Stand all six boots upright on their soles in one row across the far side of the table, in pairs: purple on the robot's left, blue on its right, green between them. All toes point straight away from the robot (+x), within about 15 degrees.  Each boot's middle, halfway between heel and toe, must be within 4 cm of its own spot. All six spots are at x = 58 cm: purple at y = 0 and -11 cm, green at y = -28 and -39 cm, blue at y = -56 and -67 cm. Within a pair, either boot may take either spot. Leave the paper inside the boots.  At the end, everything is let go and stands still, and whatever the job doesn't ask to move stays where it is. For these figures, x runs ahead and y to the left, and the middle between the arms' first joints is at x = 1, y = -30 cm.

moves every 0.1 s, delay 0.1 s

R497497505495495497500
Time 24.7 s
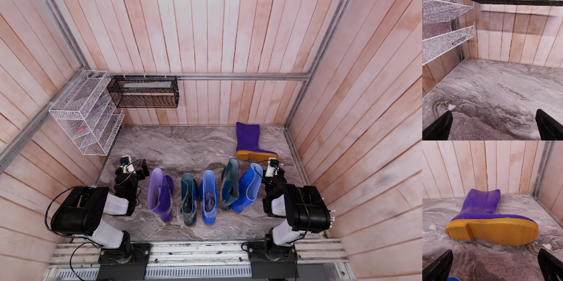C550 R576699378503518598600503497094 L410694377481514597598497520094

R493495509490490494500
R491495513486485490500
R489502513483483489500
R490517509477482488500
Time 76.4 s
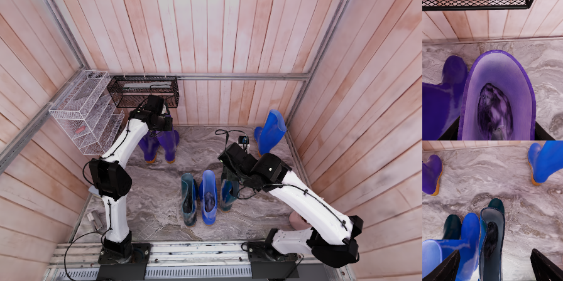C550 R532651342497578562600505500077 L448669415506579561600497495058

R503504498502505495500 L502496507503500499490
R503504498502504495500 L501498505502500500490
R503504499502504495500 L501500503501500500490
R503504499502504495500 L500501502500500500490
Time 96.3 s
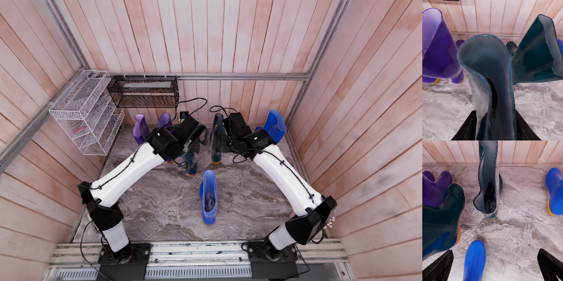C550 R525651371486575564599509511093 L485646375504569572600494501039

R502499476 L507451544518500491490
R501501472498501499500 L507450550519500490490
R500500469 L507450556521500489490
R499499469498502499500 L506452556522500489490
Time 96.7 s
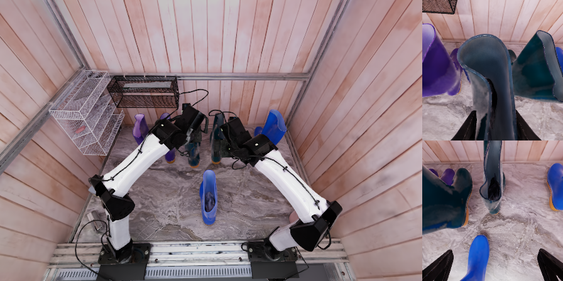C550 R524651366485575564599510512093 L486646385505568573600493499039

R500501471497503499500 L507450551522500489490
R499501470497503499500 L510451551523500489490
R498501468497504498500 L512452552524501488490
R500501473498503498500 L510450542524501488490
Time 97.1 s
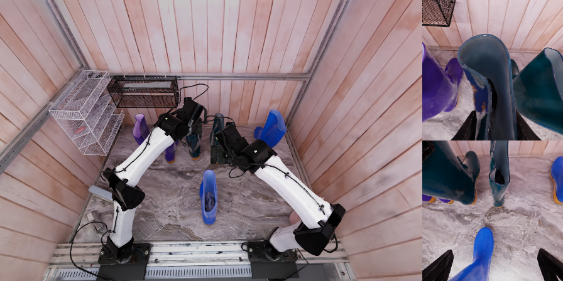C550 R520651358484576563599511512093 L486649398506566574600492499039

R500500471498504498500 L509454539523500488490
R499499470498505498500 L509457537522500489490
R495498465497504498500 L509463533521499490490
R494497464497504499500 L509470530519499492490
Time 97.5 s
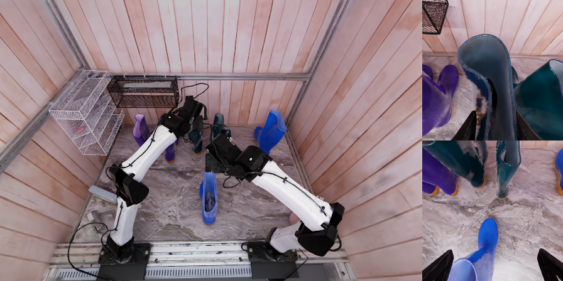C550 R515652347485579560599510512093 L487654407508564576600490497039

R494495467498506499500 L509481526515499494490
R493498468498506498500 L510488524513499496490
R499500479499506497500 L509479522514499495490
R500502482499506496500 L508481520513499495490
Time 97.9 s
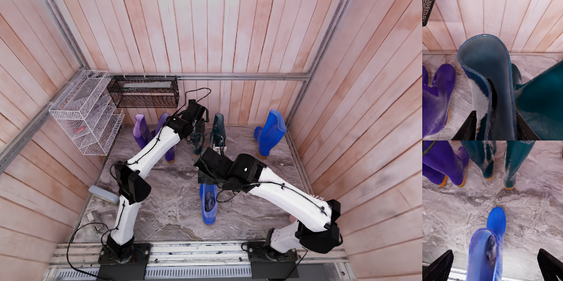C550 R510651337483579559599512512093 L488662410507567574600493497039

R501501483499506496500 L507479518512499495490
R498500481499504497500 L506477518512499495490
R500502484499504497500 L504481513510499496490
R504503489500504496500 L503484509507499497490
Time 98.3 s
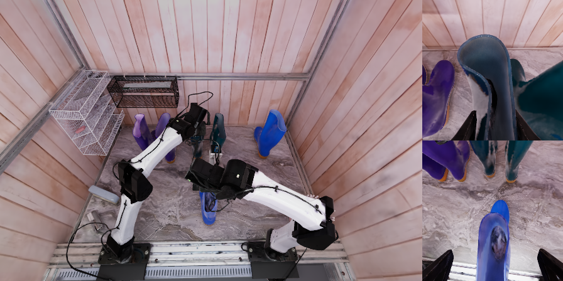C550 R507652331485581557599512509093 L489666410506569572600495496039

R505502492501504496500 L502488507505499497490
R504502494501503496500 L502490505504499497490
R504502495501502497500 L501492503502500498490
R504502496501502496500 L501495501501500499490
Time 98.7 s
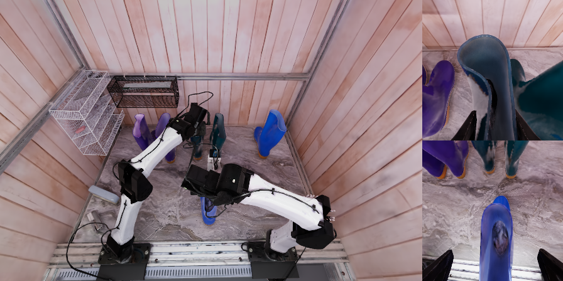C550 R506653328486581557599512507093 L489666410506569572600495496039

R505502496501502496500 L500497499500500499490
R505503496501501496500 L500499497499500500490
R505503497501501495500 L499501496498500500490
R506503498501501495500 L499500496
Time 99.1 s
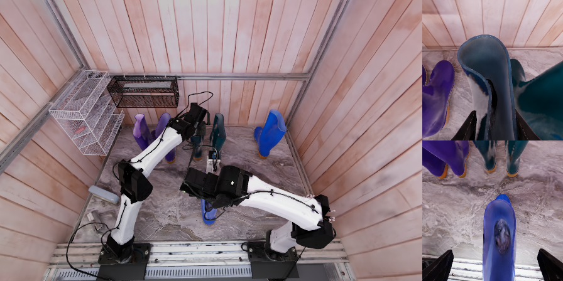C550 R505653326485581557599513506093 L489666410506569572600495496039

R507503499501501495500 L499500496
R507503500501501495500 L499500496
R508502500501501495500 L499500496
R508502500501500494500 L499500496
